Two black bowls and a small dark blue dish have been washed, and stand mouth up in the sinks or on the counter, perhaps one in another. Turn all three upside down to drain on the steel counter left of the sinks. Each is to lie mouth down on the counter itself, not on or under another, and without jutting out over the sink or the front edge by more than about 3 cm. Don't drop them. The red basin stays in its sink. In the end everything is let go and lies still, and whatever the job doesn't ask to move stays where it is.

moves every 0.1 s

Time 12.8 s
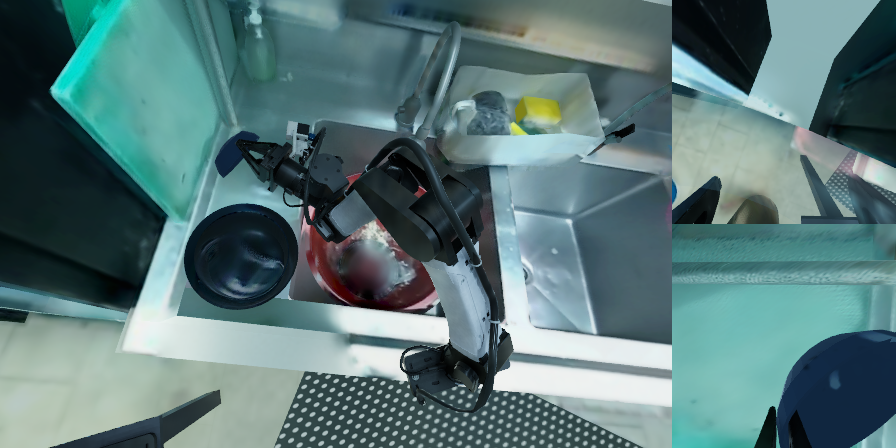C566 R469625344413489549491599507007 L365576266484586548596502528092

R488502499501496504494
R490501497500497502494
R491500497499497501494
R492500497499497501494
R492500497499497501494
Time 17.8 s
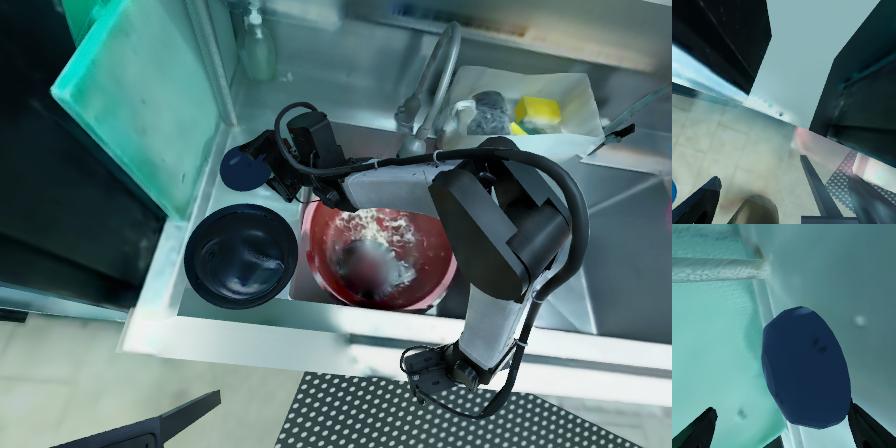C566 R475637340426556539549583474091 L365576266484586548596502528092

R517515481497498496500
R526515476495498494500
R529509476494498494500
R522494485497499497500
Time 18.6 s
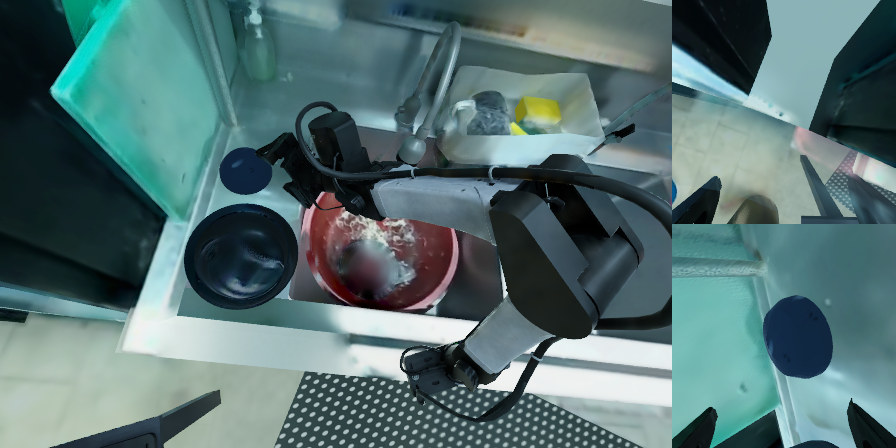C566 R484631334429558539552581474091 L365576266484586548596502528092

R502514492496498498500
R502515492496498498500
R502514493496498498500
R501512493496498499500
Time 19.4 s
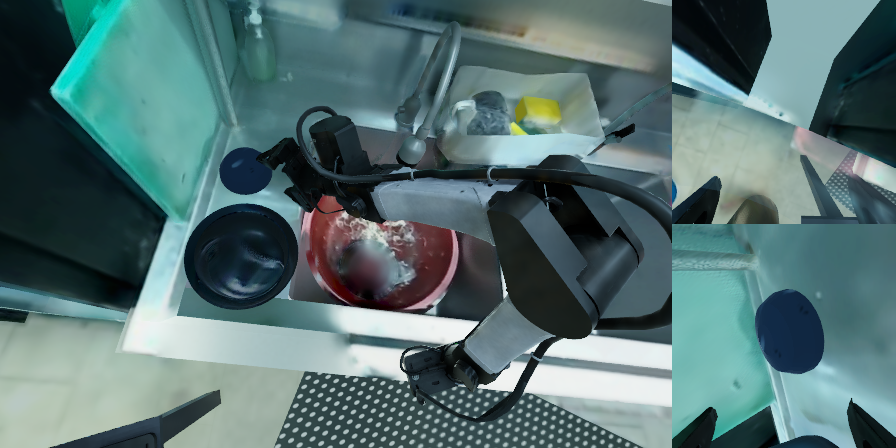C566 R485633332428560537553580473091 L365576266484586548596502528092

R500506500
R500505500
R500503500
hold
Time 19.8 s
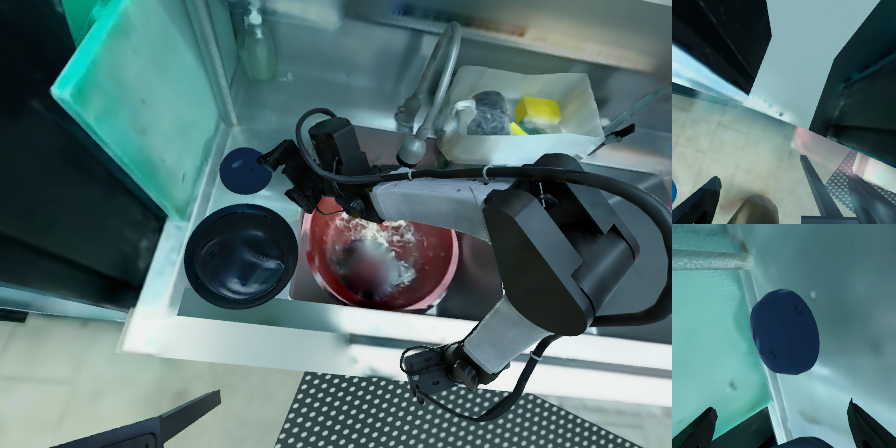C566 R485635332429560536554580473091 L365576266484586548596502528092

hold
hold
R500489499500498498460
R500478497501496496460
R498466492506483489460
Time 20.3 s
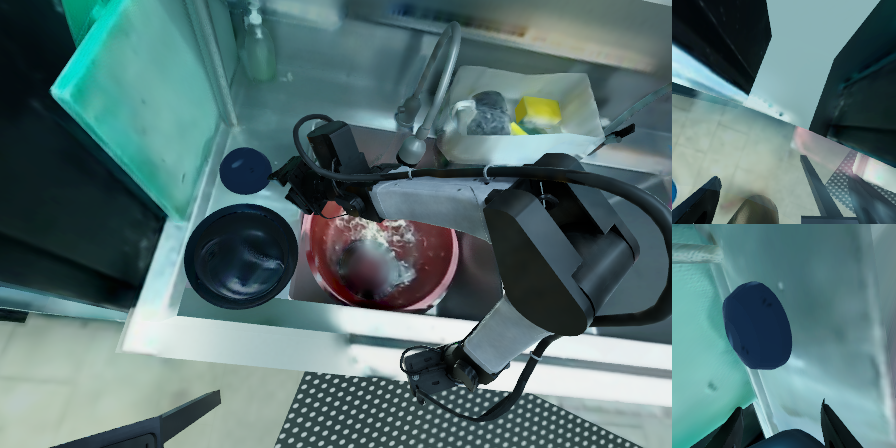C566 R488639328435570528562571467047 L365576266484586548596502528092

R493451490512471485462
R491442487517460483474
R491442485518455482492
R492449482517452482500
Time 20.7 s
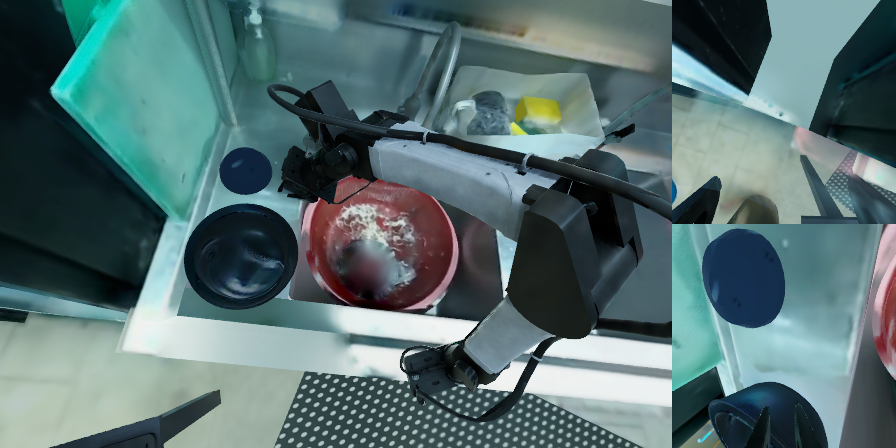C566 R490629320449586506585551492015 L365576266484586548596502528092

R492459479516449481500
R494475478514448480500
R496485479512448480500
R497490481512449481500
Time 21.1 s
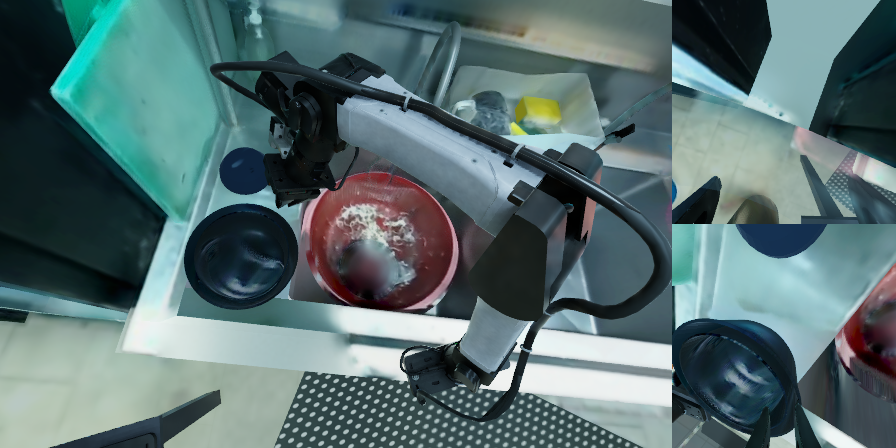C566 R491622309473595486587530539015 L365576266484586548596502528092

R497494483511450482500
R496504490510463488500
R494513499509476495500
R497509503507488498500
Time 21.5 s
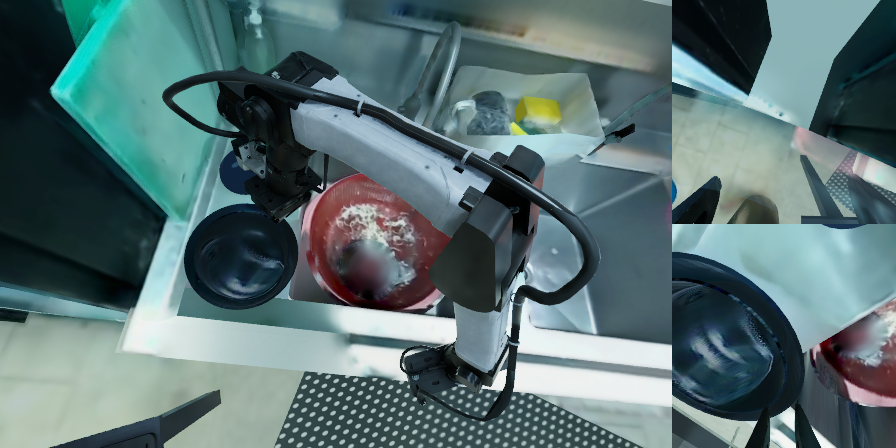C566 R490624304490598484571518568015 L365576266484586548596502528092

R500504503505493499500
R500502500503496498500
R498501500503497499500
R498501500503497499500
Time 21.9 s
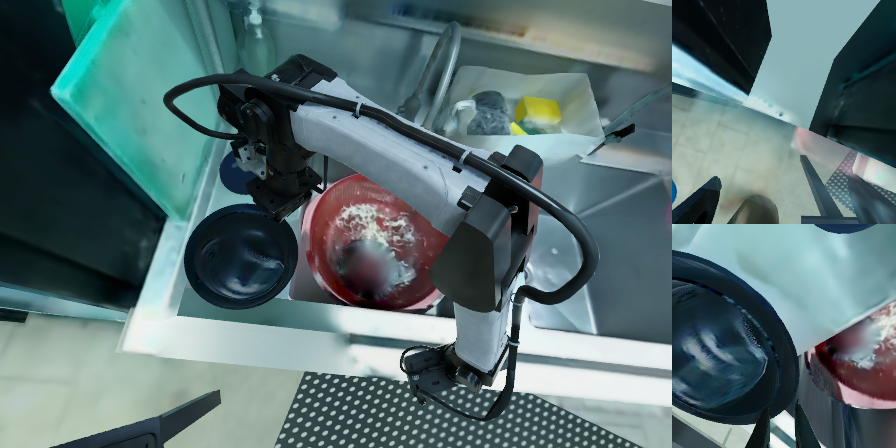C566 R490625304492599486569516570015 L365576266484586548596502528092

R498500499502497500500
R498500499
hold
hold
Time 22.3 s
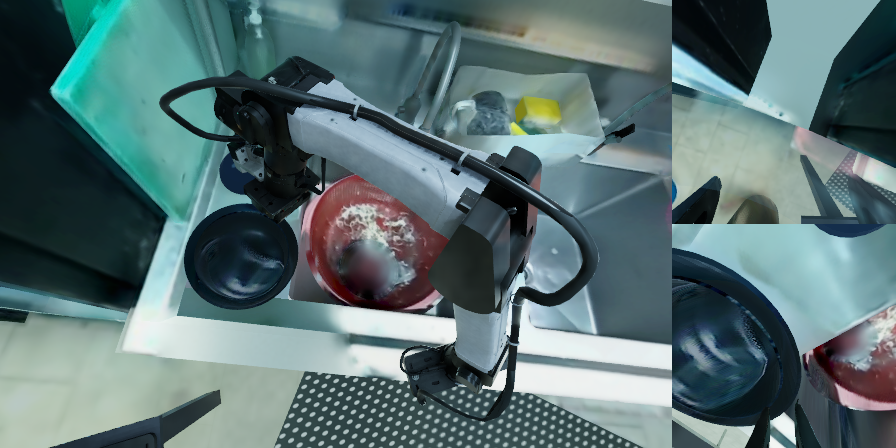C566 R490625304492599487568515572015 L365576266484586548596502528092

hold
R497507498
R494514496
R495516495
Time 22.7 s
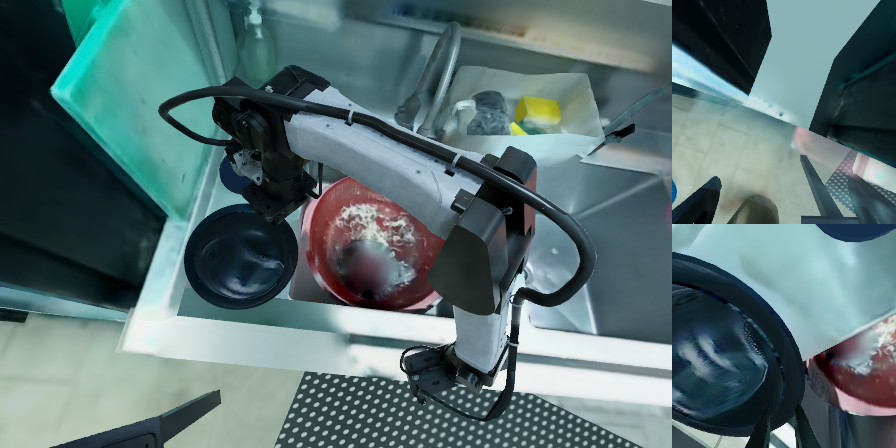C566 R488628304491599488567515573015 L365576266484586548596502528092

R497515496
R499514498
R499515498499503499500
R499516496499503498500
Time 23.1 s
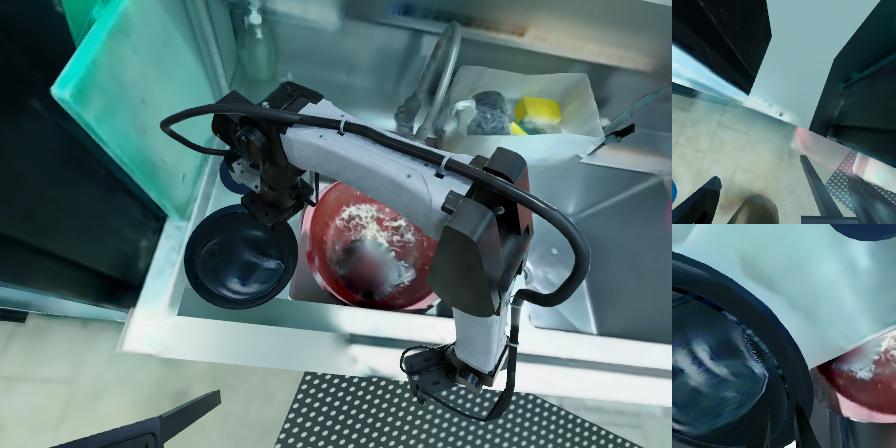C566 R488631303491599488566515574015 L365576266484586548596502528092

R498516495499503498500
R497516495499503498500
R497516495499503499500
R498512496
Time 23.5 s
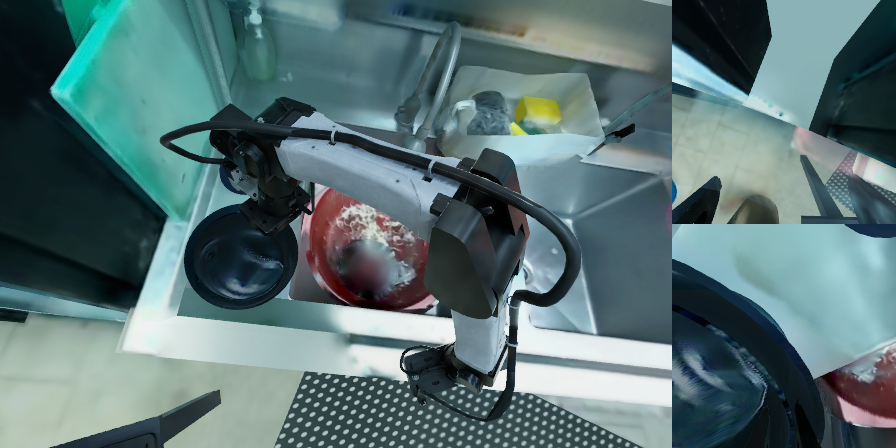C566 R487636302492599489566513574015 L365576266484586548596502528092

R500507496498502499500
R500503498498502499500
R499502498
R499502498498502500500
R499502498498502500500
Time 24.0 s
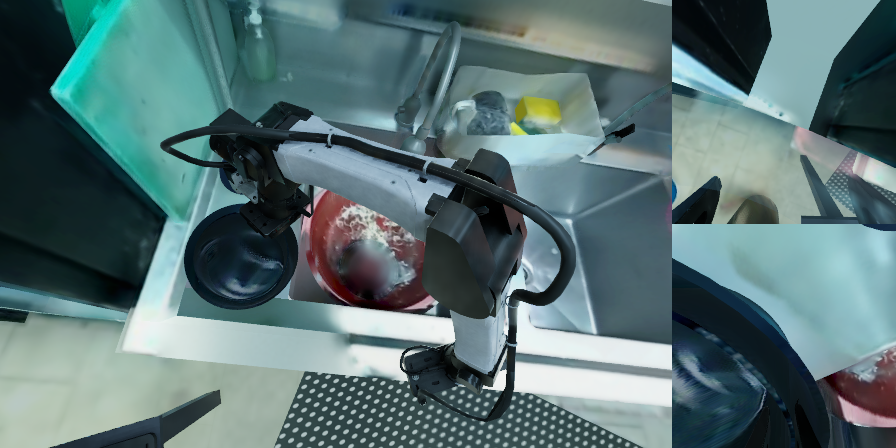C566 R487637302493599489567513574015 L365576266484586548596502528092

hold
hold
hold
hold
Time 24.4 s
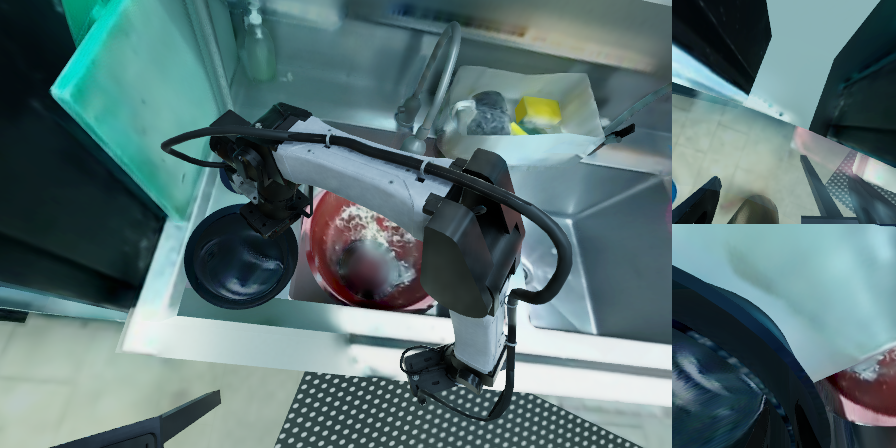C566 R487638301493599488567513573015 L365576266484586548596502528092

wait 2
R498502499
R497505498
R498505498
R498504498
R498504498
R498504498
R498504498
